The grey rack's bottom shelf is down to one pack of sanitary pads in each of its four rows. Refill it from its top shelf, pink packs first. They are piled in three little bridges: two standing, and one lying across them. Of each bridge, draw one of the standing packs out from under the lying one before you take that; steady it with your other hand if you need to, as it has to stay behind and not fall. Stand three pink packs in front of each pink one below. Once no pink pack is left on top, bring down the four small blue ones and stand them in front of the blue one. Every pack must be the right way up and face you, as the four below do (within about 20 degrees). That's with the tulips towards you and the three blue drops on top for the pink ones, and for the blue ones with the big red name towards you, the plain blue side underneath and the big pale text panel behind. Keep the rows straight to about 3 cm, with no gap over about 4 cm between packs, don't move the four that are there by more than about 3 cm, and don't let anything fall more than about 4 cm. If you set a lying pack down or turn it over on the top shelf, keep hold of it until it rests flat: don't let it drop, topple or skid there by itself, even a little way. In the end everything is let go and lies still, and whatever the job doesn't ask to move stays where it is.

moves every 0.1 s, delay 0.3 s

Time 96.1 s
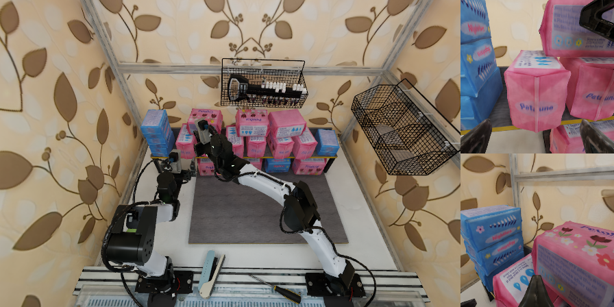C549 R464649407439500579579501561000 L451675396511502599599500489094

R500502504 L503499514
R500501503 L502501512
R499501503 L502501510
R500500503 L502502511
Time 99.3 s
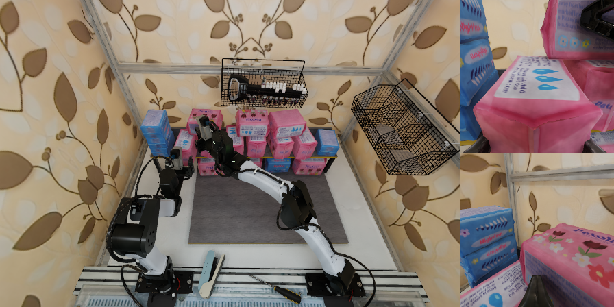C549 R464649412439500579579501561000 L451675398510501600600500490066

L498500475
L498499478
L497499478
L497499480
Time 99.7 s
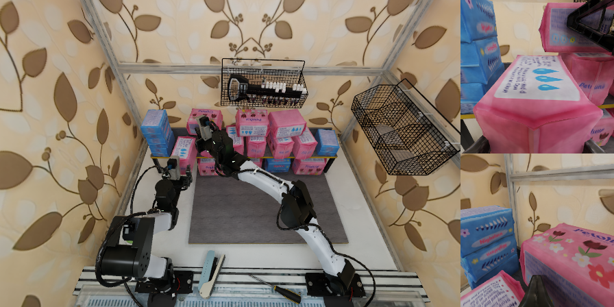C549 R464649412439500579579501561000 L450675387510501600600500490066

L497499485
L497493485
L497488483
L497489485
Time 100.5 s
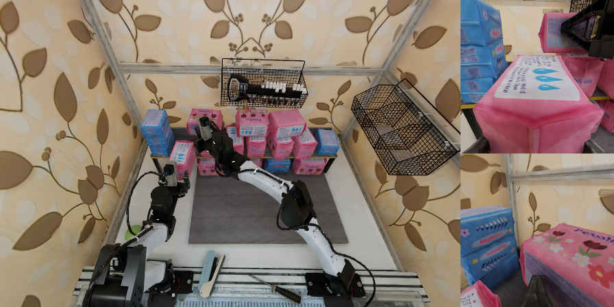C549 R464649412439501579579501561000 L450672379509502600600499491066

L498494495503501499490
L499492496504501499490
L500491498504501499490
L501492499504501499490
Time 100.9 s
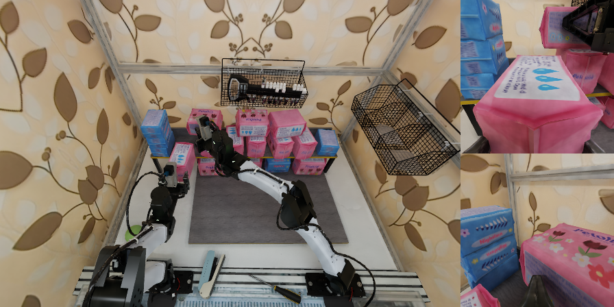C549 R464649412439501579579501561000 L449674378509505599600499491067

L500493499503500500490
L500494500
L499495500
L500497500
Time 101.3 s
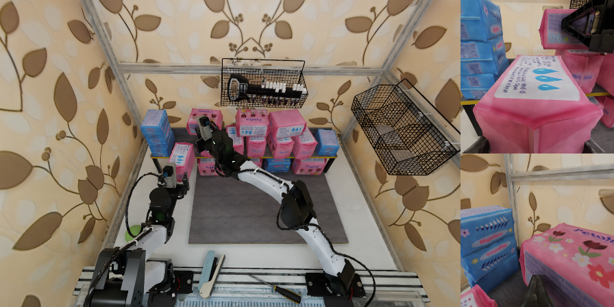C549 R464649412439501579579501561000 L449673377510503599599499490067

hold
hold
hold
hold
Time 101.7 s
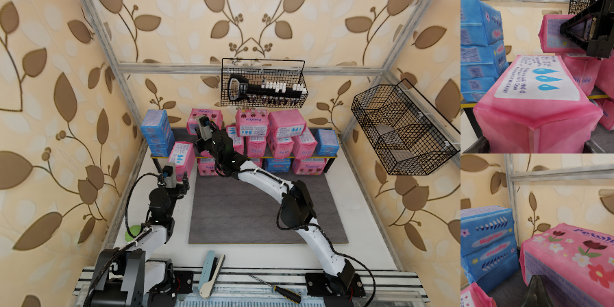C549 R464649412439501579579501561000 L449672377510501599599499490067

R499500491 L500498493
R498500483 L500497487
R503499473497501499500 L509500482
R510487464495501500500 L519509482495500501490
R521466457491503503500 L528519487491499502490
R531464459486506503500 L530525491489498503490
R538470465482509502540 L527528495490496504490
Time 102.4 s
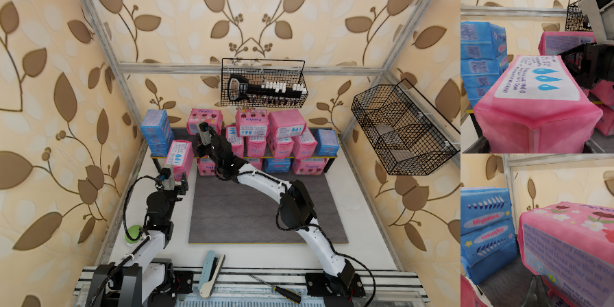C549 R464658410440507580580500560000 L450667373510495599599500490067

R541482468479510501540 L525528496491495505490
R538498467476509499540 L528529497492496506490
R536510464474508497540 L530526496494497506490
R539517466473510496540 L526518496497494505490
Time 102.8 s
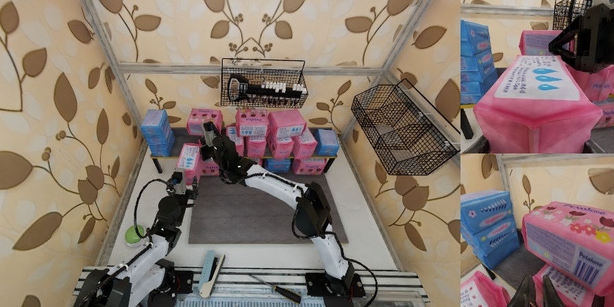C549 R474649400447518583585508552039 L463669369512499599599499488067

R543518468472511495528 L524513496500494504490
R545516467472511495512 L524510497501494504490
R546512467473511496505 L524507498502494503490
R547505467474512497500 L526504499503494502490
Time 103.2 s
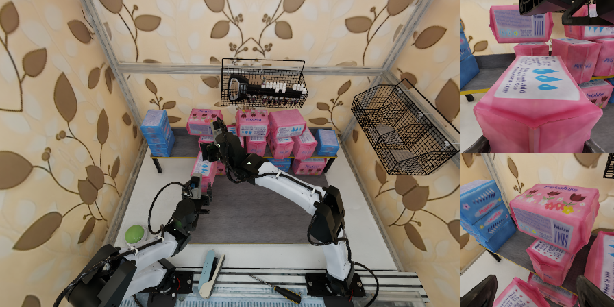C549 R482650393453536581588516544085 L475677367515505599599503484067

R548499466475512498500 L529501500504495502490
R549498466475511498500 L530500500504495501490
R550501466474511498500 L530502500503495502490
R549505465473511497500 L530504499503495502490
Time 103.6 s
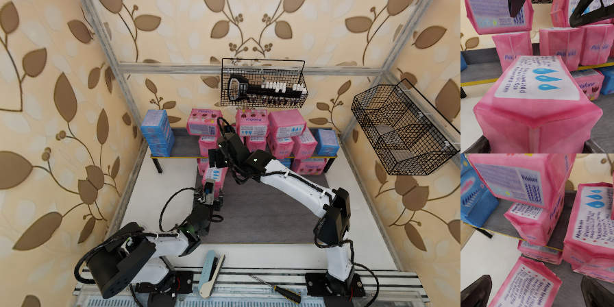C549 R493657384466561571594520528092 L486682364514506599599508485067

R548507463473511497500 L531507499502496503490
R547510461473510496500 L531510498501496504490
R546514461472510495500 L531512498500497504490
R545515461471510495500 L532513498500497505490
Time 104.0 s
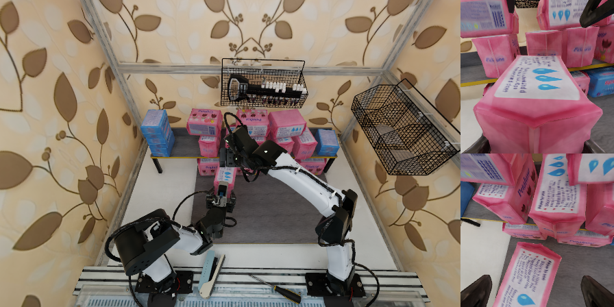C549 R504658380474574561596522514092 L496683364514503599599509486067

R541515464473509496500 L530514498500497506490
R532517469478507496500 L522514498499497506490
R523521474481505496500 L518513498499497506490
R516520478485503497500 L516513499499498506490
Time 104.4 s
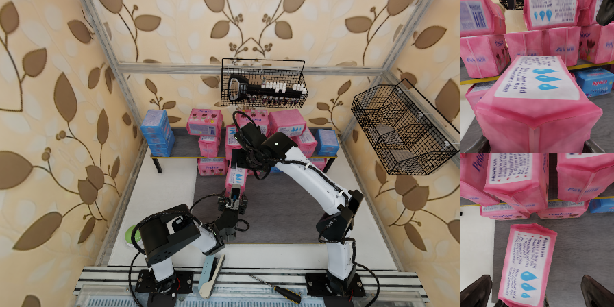C549 R518659372482588544598521497092 L508685363513501599599509487067

R513521481487502497500 L517514499499498507490
R513520483488502497500 L516516498498499507490
R511513484491502498500 L511514498498499507490
R508509486493501498500 L510514499498499507490
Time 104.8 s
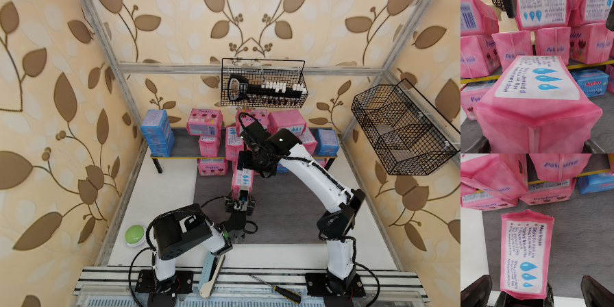C549 R522663370485593535598519491092 L513686362512500599599509488067

R507509487494501498500 L510514499498499507490
R506508488495501499500 L512515499498500507490
R506510489495500499500 L513516498498500508490
R505509490496500499500 L512515498498500508490
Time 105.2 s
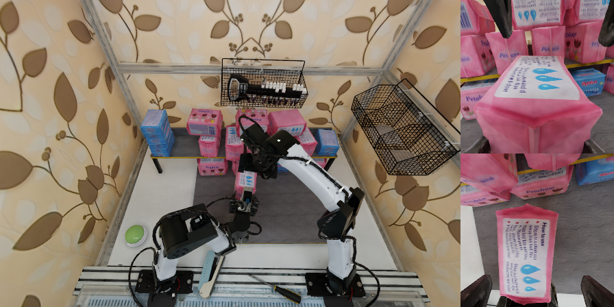C549 R523667369487594531598518489092 L516687362511499599599510489067

R505504490497500500500 L510515499497500508490
R505501490 L507514499497500507490
R506500490 L505514499497500507490
R507498489497501500500 L504515499497500508490
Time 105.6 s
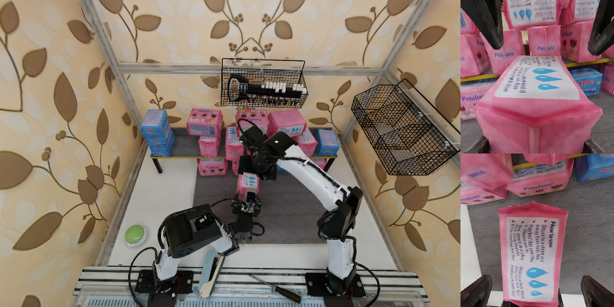C549 R523670369488595529598516489092 L519687361511499599599510489067

R507498488497501500500 L505515499497500508490
R506497490 L505515499497500508490
R506497492 L504514499497500508490
R504498494 L502512500498500507490
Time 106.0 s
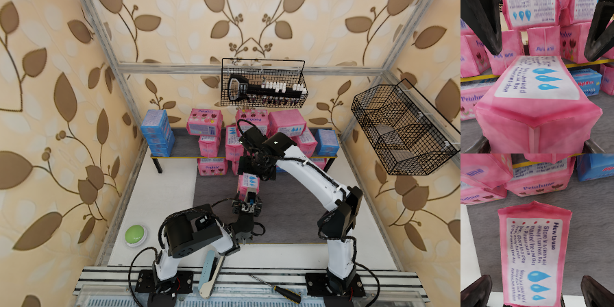C549 R523671369488595528598516489092 L519687362511499599599510489067

R503501496 L500507500498500505490
R502503498 L500503500
R501503499
R500502500 L500498500
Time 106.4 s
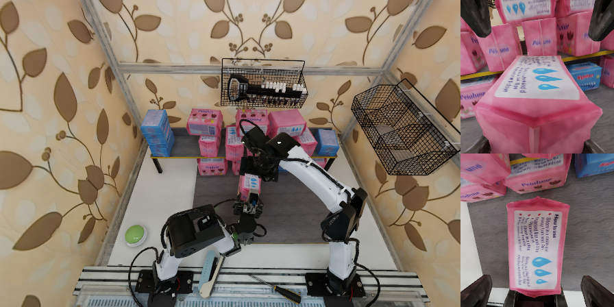C549 R524669367487595528598517488092 L520690361511501599598515489067

L500496500
L500496500
L500496500
L500497500
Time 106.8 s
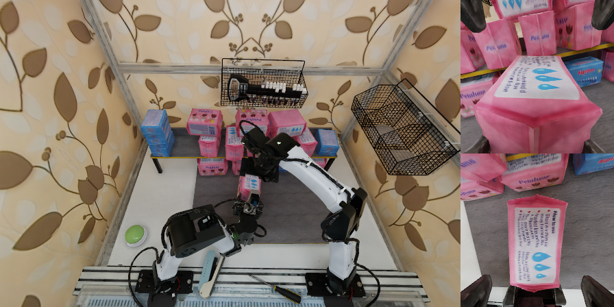C549 R525670366488596527598516487092 L520692361511503599598518488067

L500497500
L500497500
L500497500
R498504503500501500500 L500497500
R497508504500502501500 L500497500
R497509504 L499497500
R497511505499502501500 L500498500
R496510505 L499498500
R496510506500502502500 L499498500
R496513505 L499498500
R495513505
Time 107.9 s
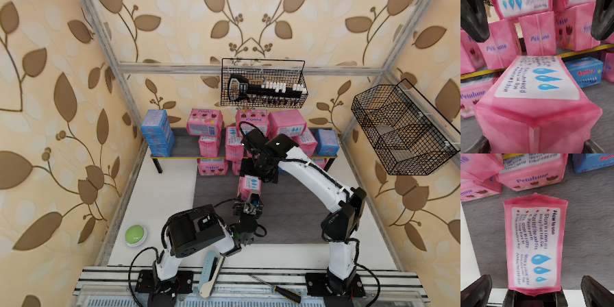C549 R524671366488596526598516486092 L520691361511503599598518488067

R495510506
R496506505
R497505504
R498504503
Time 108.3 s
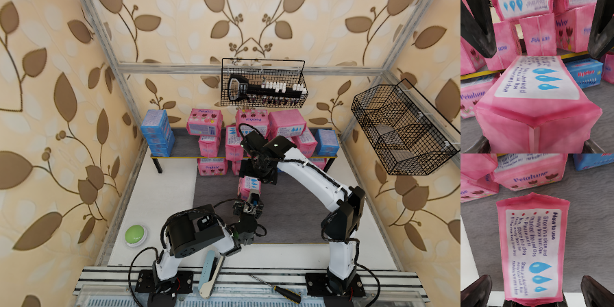C549 R524674367488596525597516484092 L520691361511502599598517488067

R498503503
R498503503
R498502502
R499502501
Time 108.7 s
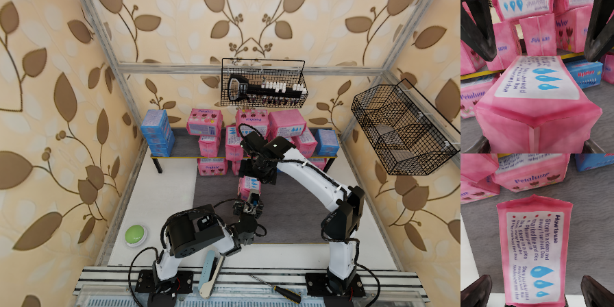C549 R524675368488596526597517484092 L520691361511502599598517489067

hold
hold
hold
hold
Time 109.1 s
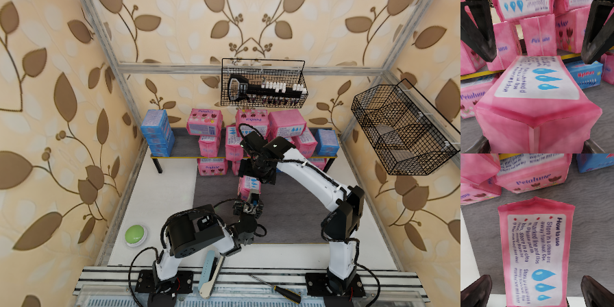C549 R523676368487596526597518484092 L520691361511502599598517489067

hold
R498507502
R497514504501500499500
R497513504
R496513505
R495510507
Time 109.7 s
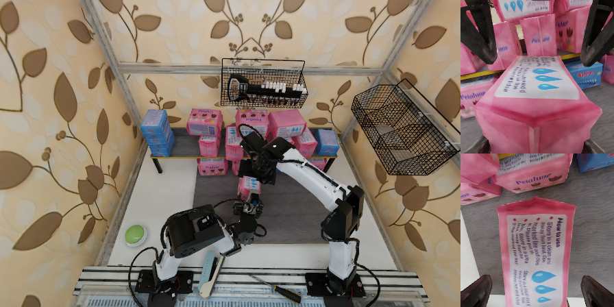C549 R523677368487596526597518484092 L520691361511502599598517489067

R496513507
R497513506
R497512506
R498512506
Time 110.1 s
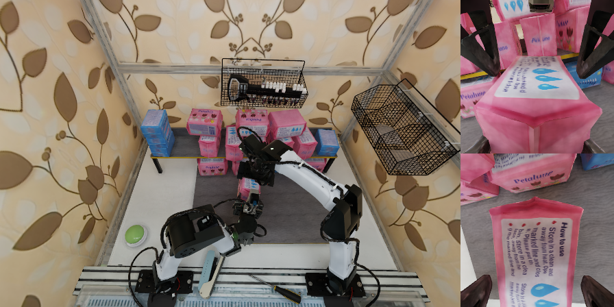C549 R522680369487596526597518484092 L520691361511502599598517489067

R498514506
R499516505
R499514505
R499512505
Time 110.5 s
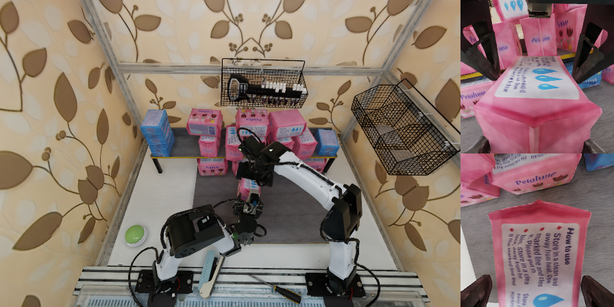C549 R522682370486595527597519484092 L520691361511502599598517489067

R499510504
R500509503500500497460
R500509502499500497460
R500509502499500497460
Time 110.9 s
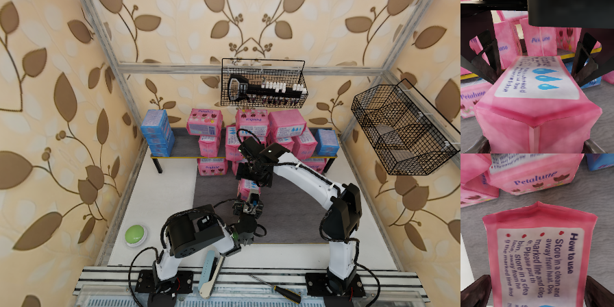C549 R521684371486595528597519484092 L520691361511502599598517489067

R500508502500500497460
R500507502500500497460 L502499500
R501505502500500497460 L502497500
R501504503500500498460 L502497501
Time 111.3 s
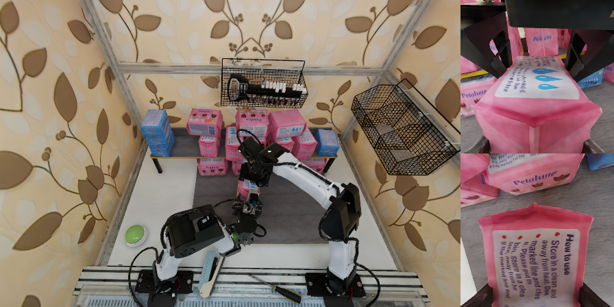C549 R521684371486595527597519484067 L519691361510503599598517489066

R502504502 L502497500
R503504501 L503496500
R502504501 L503496500
R502503501 L503497499
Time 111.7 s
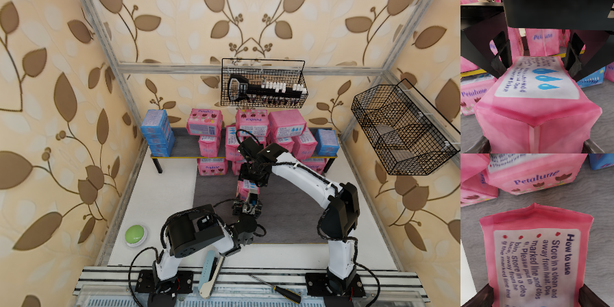C549 R521685371486595527597519484066 L519692361510503599598516490066

R502503500 L503497499
R502503500 L503496500
R502503500 L503497500
R503503501 L503497500
R503503500 L503497500
R502503500 L503497500
R502503500 L503497500
R502503500 L502497500
R502503500 L502497500
R502503500 L502497500
R502503500 L502497500501500499528
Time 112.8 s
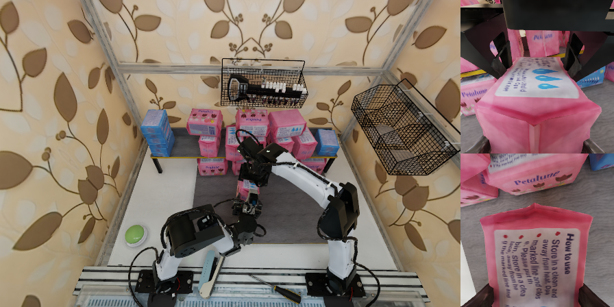C549 R521685371486595527597518485066 L519692361510503599598517490066

R502503500 L502497500501500499528
R502503500 L502498500501500499524
R498492496 L493514500497499502500
R496479497502499506490 L488522492495498505500
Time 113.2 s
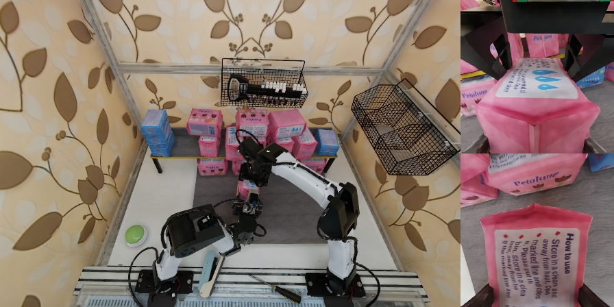C549 R521687372489596527597516484066 L521689361511501599598516489080

R495478498503499506490 L488523483494498505500
R503477498503494505490 L489518471495498504500
R511478498503489505490 L490512462496498502500
R521482498503482502490 L478504466498498506500
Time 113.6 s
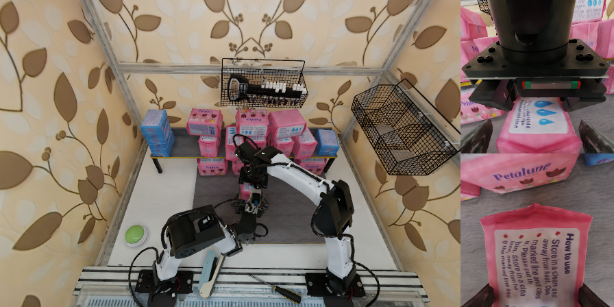C549 R522691372493597525598511484066 L521688359513498599598515488092

R527490498502478500490 L466498475500498510500
R527495499501474499490 L456492491502498515500
R524497499502472499490 L455488503503499519500
R523496500502471499490 L458487513504501522500
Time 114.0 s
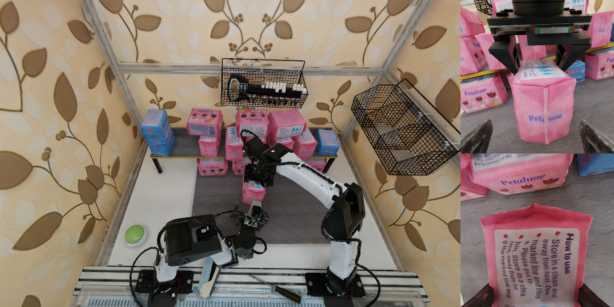C549 R529685371489596526599513494066 L519688347517500598597520483092

R523495499503470499490 L460489520504502524500
R524495500503469500490 L466493523503503527500
R525497499502469500490 L471498523502505529500
R525498500502469500490 L475501524501506530500
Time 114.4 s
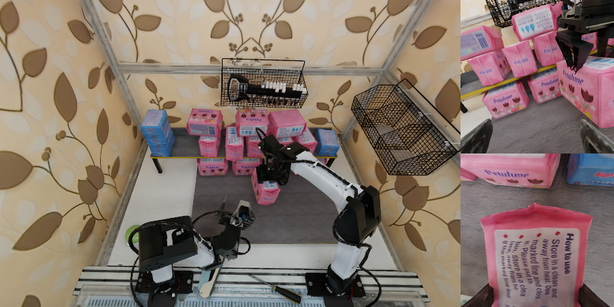C549 R540684371486596524598510517066 L504679350515495599594533487092

R525499499502469500490 L476505524500506531500
R525501497501469499490 L478507525499507531500
R526502495500468499490 L479509525498507531500
R526502496500468500490 L480511525498508530500
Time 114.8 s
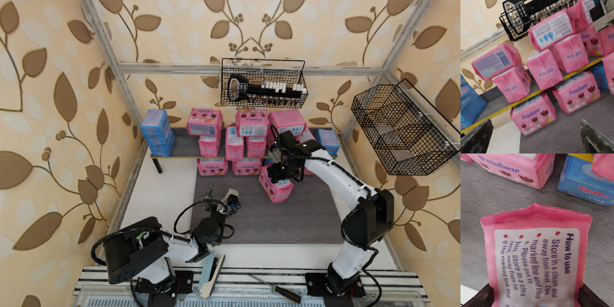C549 R550683373483596523593507537066 L493671357516491598587549491092

R526503496500468500490 L481511525497508529500
R526504496500468501490 L483509526497508527500
R525505496500468501490 L484503527497508525500
R525506496499468502490 L484497528498509523500
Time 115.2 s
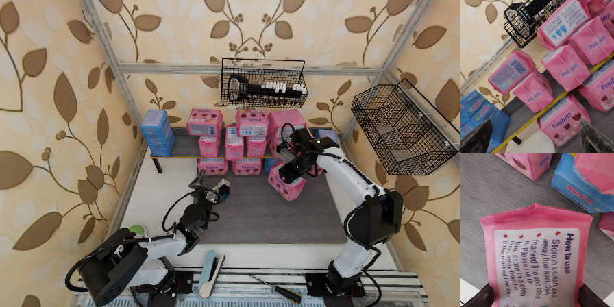C549 R563683374481596519579504561066 L481667367519490598569572494092

R524507498499468502490 L483496528499509522500
R524509500499468502490 L482497528499508522500
R523511502499468502490 L482498528498508521500
R524513503498468503490 L482500529497508521500
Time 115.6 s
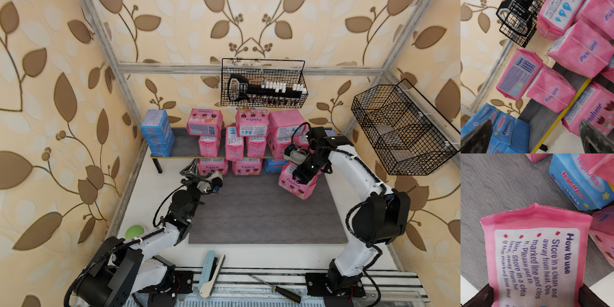C549 R573683374479596516563501577066 L473663376523491597552585495092

R524514503498468503490 L481502530497507520500
R524515504498468504490 L481502531497507519500
R524517504498469504490 L481503532497506519500
R520519504497472504490 L482503531497505517500
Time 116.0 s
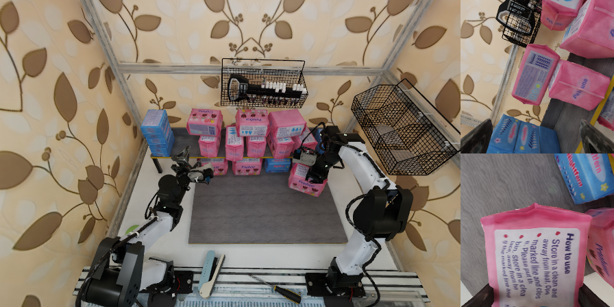C549 R586685377478597511539498592066 L463656386529491595529596500092

R515520504497476505490 L485504528496505514500
R509519503496479505490 L488507524495504511500
R502518502496485506490 L492510522494503507500
R496517501496489506490 L494512520494502504500
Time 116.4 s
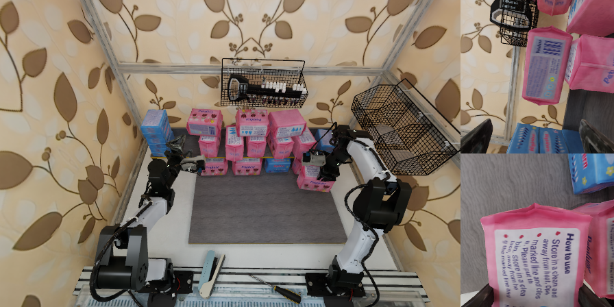C549 R596689380477597508518496598066 L457652395533492594512599504092

R494517500495493506490 L495514518493501502500
R493516501496495506490 L494514516493500500500
R493515501496496506490 L493513513493499499500
R493514501496497506490 L494513513492498498500
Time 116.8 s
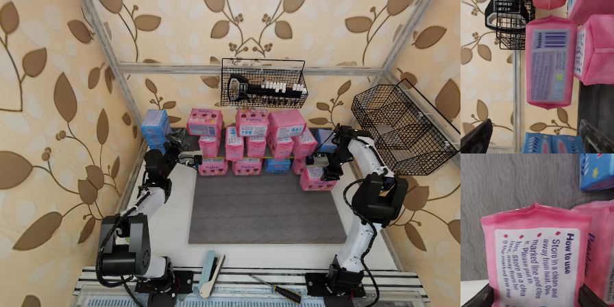C549 R600692382477597505505496600066 L456649401538494592501600506092

R493514501496498506490 L494514513492498497500
R493516502495499506490 L495514514492498496500
R492516502495499506490 L497515513492498496500
R492514500495499506490 L497515510492498496500
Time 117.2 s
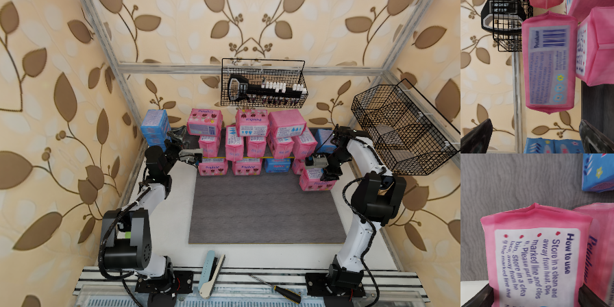C549 R600694383477597505502496600066 L456649404539494592498600507092

R492510499496499506490 L496514508492498496500
R492508499496499506490 L494513507492498496500
R492508498496499506490 L494514507492498496500
R492508498496499506490 L494514507492498496500
